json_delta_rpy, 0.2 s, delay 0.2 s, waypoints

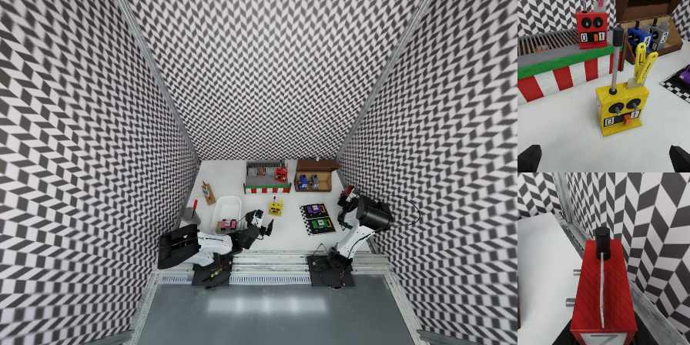R 369 -518 55, 82 -48 -31, -50 -87 0, 34. L 208 41 118, 83 -48 -29, -50 -87 2, 105. Camera -112 59 896, 63 1 -77, 0 -100 -1

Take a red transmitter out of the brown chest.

{"right": {"position": {"x": 0.1, "y": 0.7, "z": -3.5}, "rotation": {"roll": -0.4, "pitch": -0.6, "yaw": 0.4}, "grip": 0.00}, "left": {"position": {"x": 4.1, "y": 8.2, "z": 7.8}, "rotation": {"roll": 3.9, "pitch": 0.8, "yaw": -24.4}}}
